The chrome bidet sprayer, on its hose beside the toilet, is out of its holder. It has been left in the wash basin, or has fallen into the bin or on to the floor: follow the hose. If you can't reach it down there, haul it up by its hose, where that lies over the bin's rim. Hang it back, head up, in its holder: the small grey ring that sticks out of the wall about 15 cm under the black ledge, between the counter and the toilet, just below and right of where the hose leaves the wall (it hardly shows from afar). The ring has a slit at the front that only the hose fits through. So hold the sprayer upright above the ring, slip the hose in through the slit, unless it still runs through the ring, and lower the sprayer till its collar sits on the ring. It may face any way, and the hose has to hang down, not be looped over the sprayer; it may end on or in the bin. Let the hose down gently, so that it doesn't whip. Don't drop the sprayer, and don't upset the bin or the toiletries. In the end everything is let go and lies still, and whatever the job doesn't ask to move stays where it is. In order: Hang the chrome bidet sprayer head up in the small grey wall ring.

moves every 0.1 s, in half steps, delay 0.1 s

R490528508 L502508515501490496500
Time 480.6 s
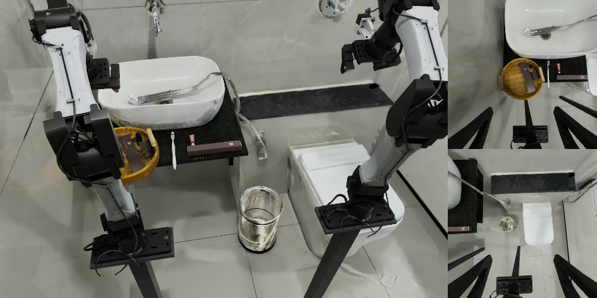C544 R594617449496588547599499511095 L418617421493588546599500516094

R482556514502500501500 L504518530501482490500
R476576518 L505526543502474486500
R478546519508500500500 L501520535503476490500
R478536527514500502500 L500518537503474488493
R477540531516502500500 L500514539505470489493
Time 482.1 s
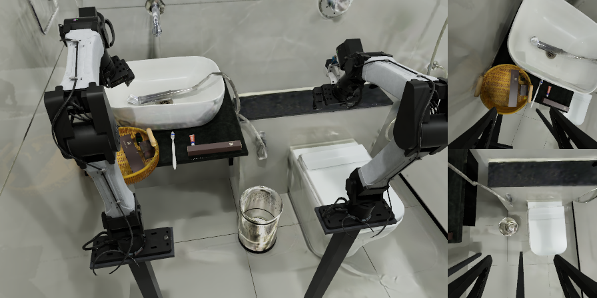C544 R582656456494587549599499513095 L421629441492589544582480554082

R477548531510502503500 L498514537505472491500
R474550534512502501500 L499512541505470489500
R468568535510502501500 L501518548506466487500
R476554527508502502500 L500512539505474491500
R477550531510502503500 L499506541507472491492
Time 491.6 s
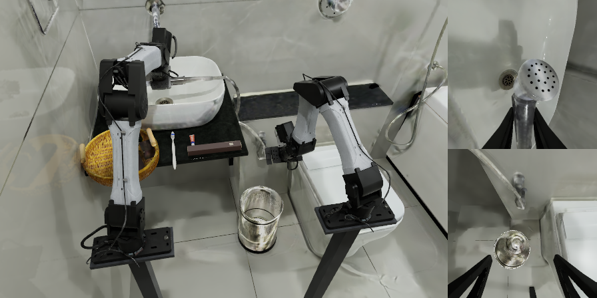C544 R556735478492580559599500514095 L441655496481575564487434574030

R503442503507492504500 L532356511556496522490
R502416515514490508500 L532354513558498524490
R500404521516488509500 L531348517561500527490
R507422512512492508500 L515354513557498520490
R503412518514490508500 L523342513562500523490
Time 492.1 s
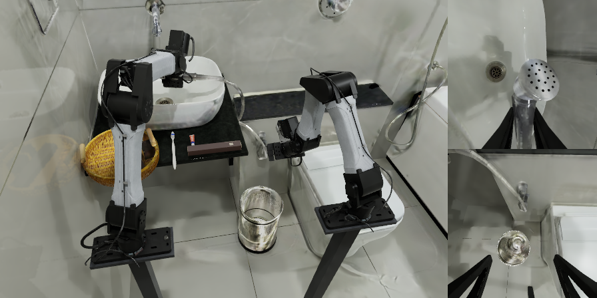C544 R556725477487578561598501519095 L451648497475561575504423563030

R501440511511492505500 L516352509554498515490
R505432504511490505500 L527346507559500518490
R505448504507492504500 L519352507555498511490
R507428506511490505500 L529342506562500515490
R506440510509492505500 L520348503556498507490
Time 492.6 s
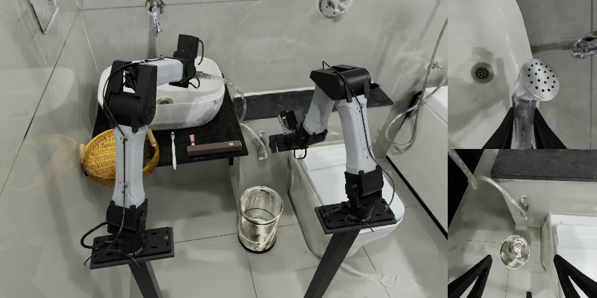C544 R556715478482574565597503524095 L457644498472548583520418554030

R505456504507494504500 L510352501551496502490
R505444504509492505500 L518342501557498505490
R506456500505494504500 L513348499555496503490
R506458502507496504500 L509354496551494497490
R506438508511492505500 L526348495557500503490
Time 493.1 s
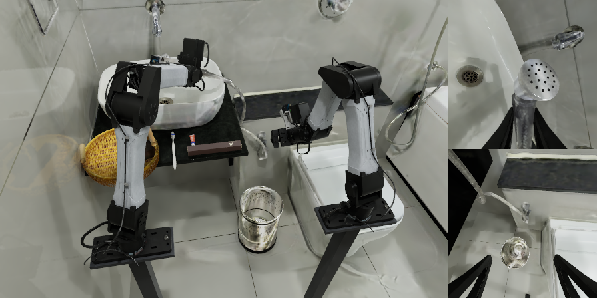C544 R556708479479572566596504527095 L461641499472537588531416545030

R505452504507494504500 L518352495554498500490
R509426507510490507500 L533344495560502506490
R505440505511492505500 L524352494556500501490
R508426502510490507500 L533348495559504506490
R506418500510488507500 L541352495561510511490
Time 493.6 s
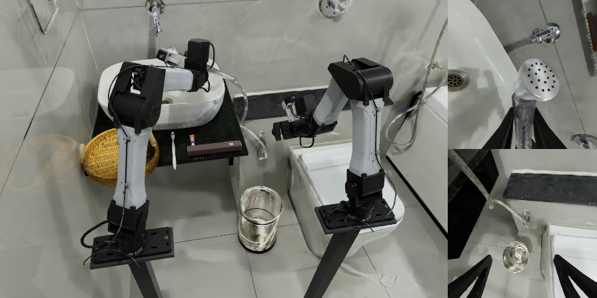C544 R557699481475568569595505530095 L467635500474524593542416534030

R508402500512486508500 L549354495562516517490
R508392502516484509500 L555360495561522521490
R504396499514484508500 L562366494558528522490
R500398500514482508500 L565368491558532524490
R493400502514482508500 L568368488558534524490
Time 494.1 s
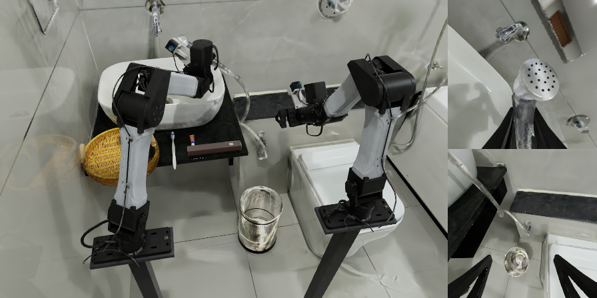C544 R558682482467561572593507537095 L476627502484505599561422514030

R490394508516480509500 L571366484558534524490
R485392510520480510495 L573366483558536524490
R483394508520480512495 L576368480558536524490
R481396507520480512493 L577364478558538522490
R486420505516484509500 L558362477553530511490
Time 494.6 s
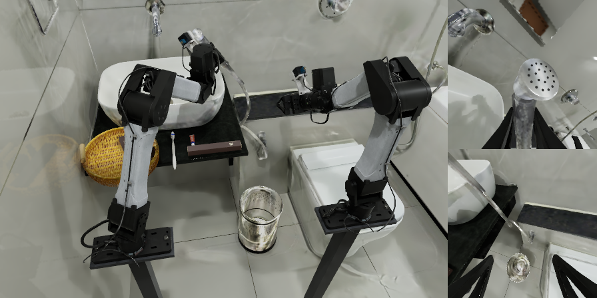C544 R555667483457554573588508546089 L487625504506493600578438491030

R493442504513490506500 L539358473550520499490
R498462501509494505500 L521356470546512490490
R493442504513490506500 L531356471549518495490
R494440507515492506500 L526360472548516492490
R489416511521488508500 L541362472548524501490
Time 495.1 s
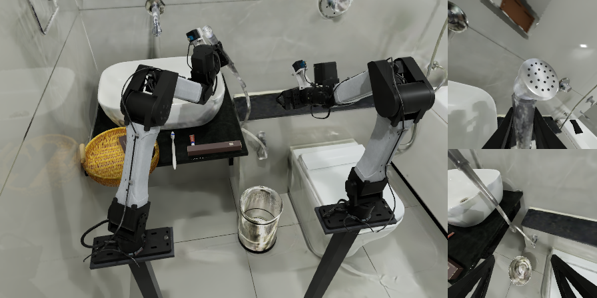C544 R553662483452551571585509551086 L494624505519489598582447478030

R484400512524486511500 L551364473546530506490
R480384513526484511493 L561366473544540512490
R478378513528482512493 L566370473541544516490
R477380508528480512492 L568382471536548518490
R478384506526480511495 L564392472531548521490
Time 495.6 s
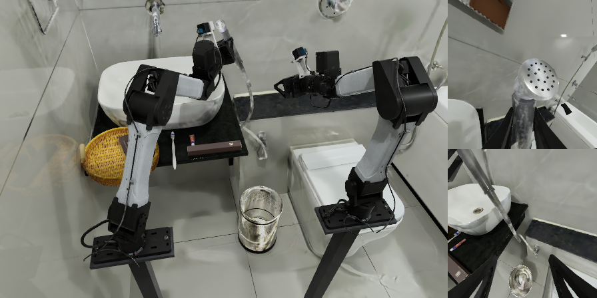C544 R549649486444542572581508558079 L505619504540485591581460458030

R478386504526480511494 L563402474529548523490
R479384502526480511500 L563408474529546524490
R479384502525480513494 L565414474529546524490
R479386500526480511500 L564418472527546524490
R488408497520486510500 L545418473525534515490
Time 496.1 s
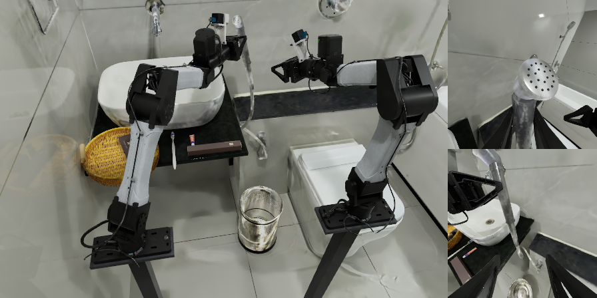C544 R544633488434530569573506568070 L516618504565493575572476435030

R490420497518488509500 L539420473523530513490
R493430496515488506500 L532418476525528509490
R492428498517488507500 L531414479525526507490
R492430498517490507500 L525414478526522505490
R497452497511492505500 L522416479526520505490
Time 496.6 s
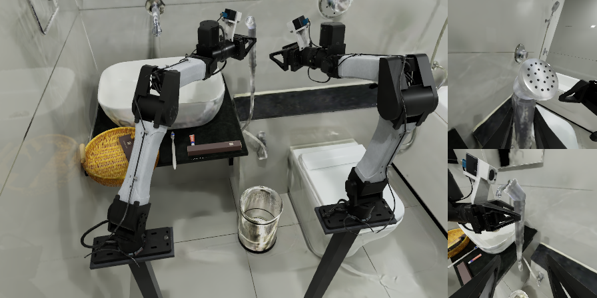C544 R541622489428522566568504573068 L524620503579503562561484423030

R501466498509496505500 L520414479526518503490
R504472499507496504500 L520414481524518503490
R504474499507498504500 L518416480524518503490
R504474499508498502500 L518414480524518503490
R506474500508498502500 L518416480524516503490
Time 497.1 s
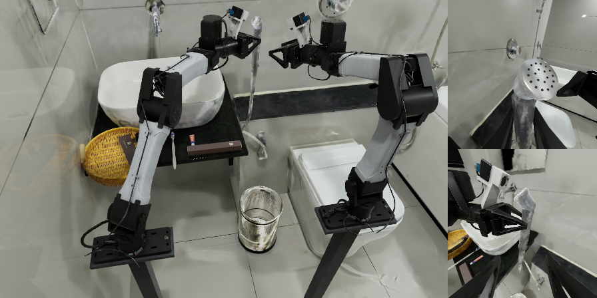C544 R540621489427521565567503574068 L528620503584508553554489417030

R506474502508500502500 L512418478523512498490
R504478501506500502500 L508420479522508496490
R501482498 L504420478521506493490
R501486498 L503414482524506490490
R501490498 L503408482524504488490
